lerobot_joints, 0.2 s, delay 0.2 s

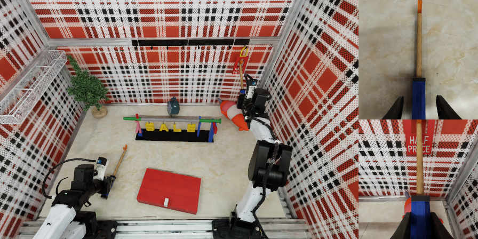R joints -13 108 84 5 -12 -4, 566 -405 262, 96 -2 -29, -2 -100 0, 24. L joints -5 36 17 -35 4 5, 201 276 64, 60 -12 -79, -19 -98 0, 45. Camera -124 -61 882, 65 -1 -76, -1 -100 0
{"right_j1.pos": -13.4, "right_j2.pos": 107.6, "right_j3.pos": 84.2, "right_j4.pos": 5.3, "right_j5.pos": -11.5, "right_j6.pos": -3.8, "right_grip.pos": 27, "left_j1.pos": -4.7, "left_j2.pos": 35.7, "left_j3.pos": 17.5, "left_j4.pos": -34.9, "left_j5.pos": 4.0, "left_j6.pos": 5.4, "left_grip.pos": 52}

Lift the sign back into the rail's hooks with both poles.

{"right_j1.pos": -13.4, "right_j2.pos": 107.7, "right_j3.pos": 84.2, "right_j4.pos": 5.3, "right_j5.pos": -11.5, "right_j6.pos": -3.8, "right_grip.pos": 0, "left_j1.pos": -2.9, "left_j2.pos": 37.6, "left_j3.pos": 11.4, "left_j4.pos": -26.1, "left_j5.pos": 5.6, "left_j6.pos": 7.0, "left_grip.pos": 52}
